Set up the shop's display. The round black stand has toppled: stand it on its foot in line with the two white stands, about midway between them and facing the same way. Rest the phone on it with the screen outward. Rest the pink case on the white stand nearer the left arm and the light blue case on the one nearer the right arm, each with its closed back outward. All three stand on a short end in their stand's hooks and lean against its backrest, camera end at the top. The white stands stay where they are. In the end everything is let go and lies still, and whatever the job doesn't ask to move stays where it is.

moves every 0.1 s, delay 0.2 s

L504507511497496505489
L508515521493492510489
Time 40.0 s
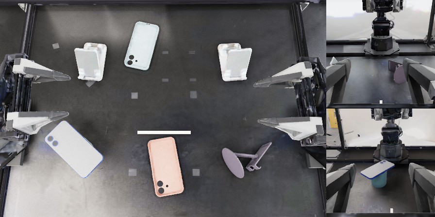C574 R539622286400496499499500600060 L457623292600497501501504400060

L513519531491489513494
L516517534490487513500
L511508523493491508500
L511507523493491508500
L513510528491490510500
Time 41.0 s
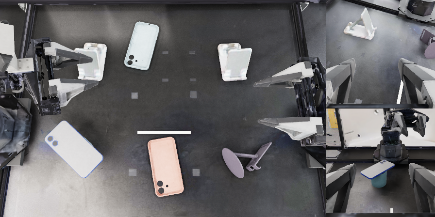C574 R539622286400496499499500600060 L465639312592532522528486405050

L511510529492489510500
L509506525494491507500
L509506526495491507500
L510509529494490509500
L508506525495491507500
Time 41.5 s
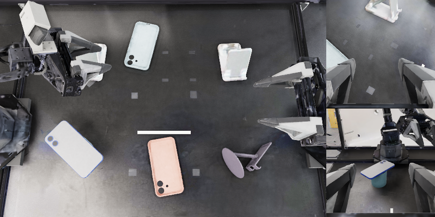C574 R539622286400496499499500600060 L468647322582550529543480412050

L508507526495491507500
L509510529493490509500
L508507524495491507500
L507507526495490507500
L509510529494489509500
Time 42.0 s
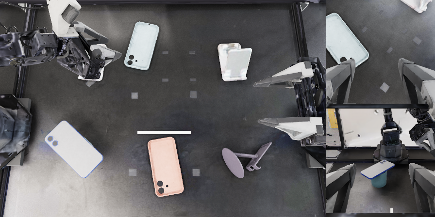C574 R539622286400496499499500600060 L471655333568566533559479422050

L507506526495491507500
L506508527495491507500
L507511530494489508500
L507506525495491506500
L506508526495490507500
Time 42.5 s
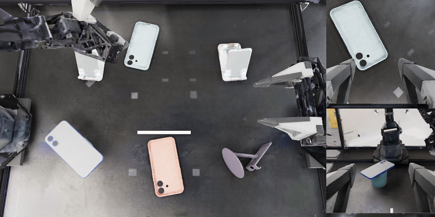C574 R539622286400496499499500600060 L473664343551579534573482434050

L507511529494488508500
L506507525496490506500
L505508526496490507500
L506510529495488508500
L505507525496490506500
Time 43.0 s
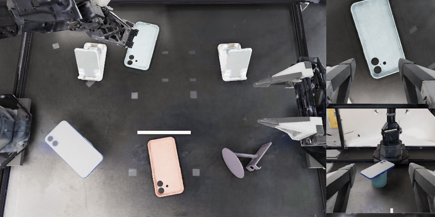C574 R539622286400496499499500600060 L474673353533589532584487448050

L506507526497491505500
L508507525497491505500
L507507525497490505500
L506498518499494502500
L506495516500495501500
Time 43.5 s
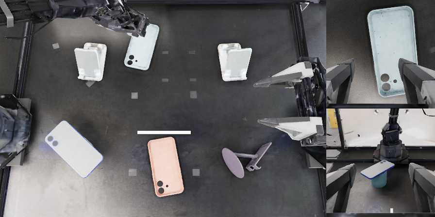C574 R539622286400496499499500600060 L476683362516595527592495462050

L506495515500495500500
L506497515500495500500
L505494515501495500500
L505492513501496500500
L505491512501497499500
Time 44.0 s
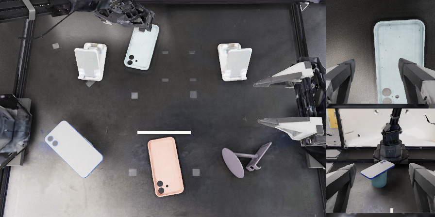C574 R539622286400496499499500600060 L476688367508597524595499469050

L505491512501497499500
L505491511501497499500
L505490511501497499500
L505488508502497498500
L504486507502498497500
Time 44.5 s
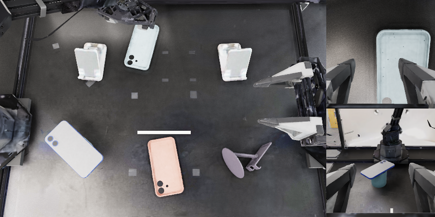C574 R539622286400496499499500600060 L477691370504597522596502473050

L504484507503499497500
L504484506503499497500
L504485506503499497500
L504484506503499497500
L504485505502500497500
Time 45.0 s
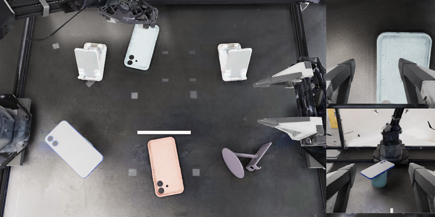C574 R539622286400496499499500600060 L477691371503597522597503474050

L503487504
L502490502
L501494501
L501497500
hold
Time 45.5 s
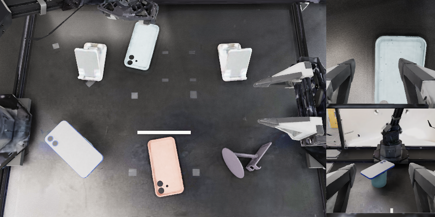C574 R539622286400496499499500600060 L478688372505597524597501475050

hold
hold
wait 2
L500511501500500500495
L500519502501500499495
L499523502501500500491
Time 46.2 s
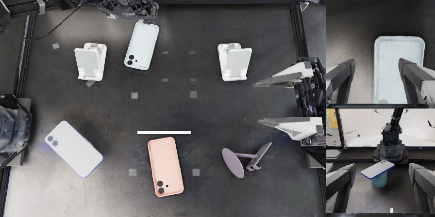C574 R539622286400496499499500600060 L478688372506597524597500475049

L495529498499500502491
L492529496498500503491
L491528496498499504491
L491526496498499504491
L493523496497499503491
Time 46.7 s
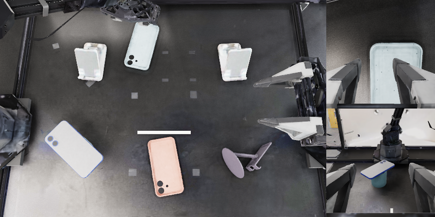C574 R539622286400496499499500600060 L480692373509596527596498473034

L493522495497500503491
L492521496497499503493
L492522495497499504500
L492521495498500504500
L492518495498500503500
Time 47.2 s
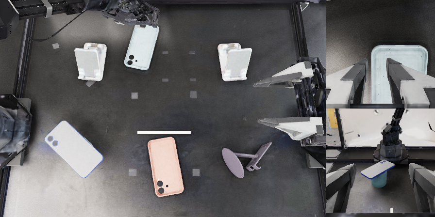C574 R539622286400496499499500600060 L479696373509596526597499474020

L493515495498499503500
L493515495498499503500
L493515495498499503500
L493515495498500503495
L495510496498500502495
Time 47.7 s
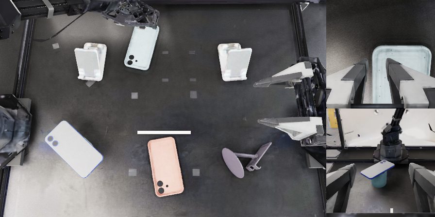C574 R539622286400496499499500600060 L479697373508596526597499474020

L498506498499500501492
L498504499499500501493
L499501499500500501494
L499501499500500501495
L499501499500500500495
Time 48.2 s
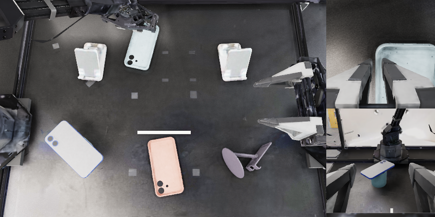C574 R539622286400496499499500600060 L478700372506597525597501474009

L499501500500500500495
hold
L501501498
L501501498
L501501498
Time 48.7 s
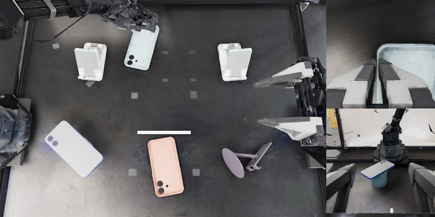C574 R539622286400496499499500600060 L477700373506597525597501474002

L501501498500500500506
L501501498
hold
L501501498
hold
L501501498
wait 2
R495506501501500493490 L498492498499500501500
R491511502502500485490 L495483497498500503500
R486506503504501481494 L497472491496499503500
R483501505505502480500 L501461487496499501500
R483496505506502481500 L509456480494498498500
R484494505505502482500 L514457473491497496500
R488492504504501488500 L515466474492498496500
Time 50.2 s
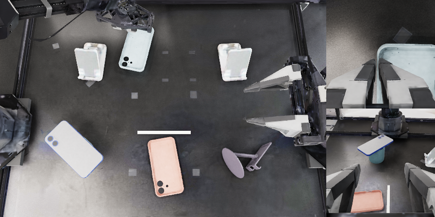C574 R534627286402520500499496600050 L473695368499598517597506477002

R489492503504501488500 L517470471490498496500
R488491502505501486500 L518471467487497496500
R490492501504501489500 L517473472490498496500
R490492501504501488500 L518475469489498496500
R489491501505502486500 L519475465487496496500
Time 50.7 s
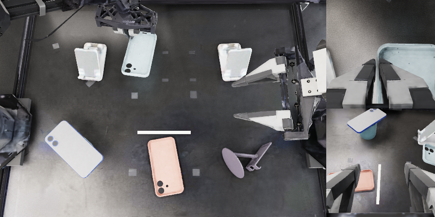C574 R529627288410543504499489599050 L476687356498600499599501483002

R492492500504502489500 L516478471489497496500
R492492499505502488500 L517479469488496496500
R490491500506502487500 L518478466486495496500
R492491500505502490500 L516481472489497497500
R492491499505502489500 L517482469488497497500
